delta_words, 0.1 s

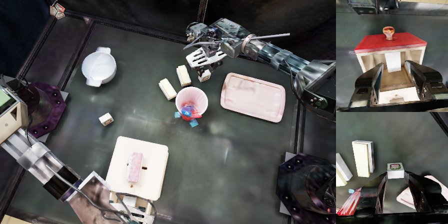R 133 680 387, 1 100 -2, 91 0 42, 36. L -114 642 -60, -9 100 2, -97 -9 21, 48. Camera 723, 0 94 33, 100 0 0

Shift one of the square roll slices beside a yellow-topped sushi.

R up 31 away 1 ccw 4 close 11 L right 0 open 1
